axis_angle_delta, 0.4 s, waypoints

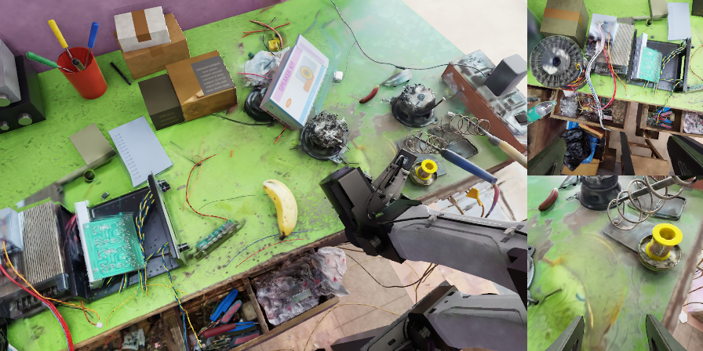R 240 -347 32, 31 -74 -60, -92 -38 -1, 58. L 277 271 314, 51 0 -86, -2 -100 -1, 92. Camera 120 22 701, 37 -25 -89, -56 -83 0

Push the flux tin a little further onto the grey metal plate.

right position: -3.1 -5.1 -1.0; rotation: -0.77 -0.12 -0.62 16.2; gripper: 5.8
left position: 0.0 0.0 0.0; rotation: -0.16 -0.96 -0.23 0.1
